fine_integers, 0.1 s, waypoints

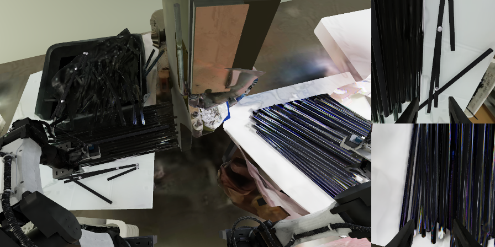R 205 -549 139, 29 18 -94, 73 -68 9, 50. L 272 361 104, 5 -17 -98, -97 -24 0, 39. Camera 54 12 798, 45 -3 -89, -7 -100 0
20537,-54934,13881,-27814,-12395,-5374,4984,27225,36083,10431,23857,-18636,2142,3906

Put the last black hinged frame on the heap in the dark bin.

20537,-54949,13854,-27900,-12546,-5306,4966,27258,36577,7981,23126,-19378,2235,4016
